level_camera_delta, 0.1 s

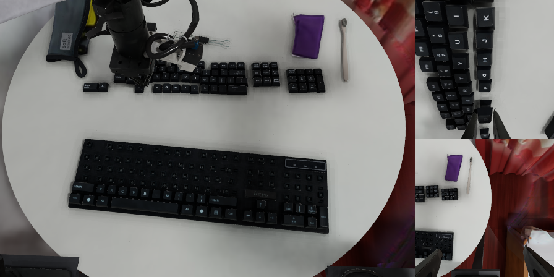R 349 240 243, -1 89 46, 100 3 -4, 92. L -131 490 355, -1 100 -2, -4 -2 -100, 17. Camera 535, -2 91 42, 100 2 0

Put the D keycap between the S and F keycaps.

R500500500500500500500 L503504500500500500497
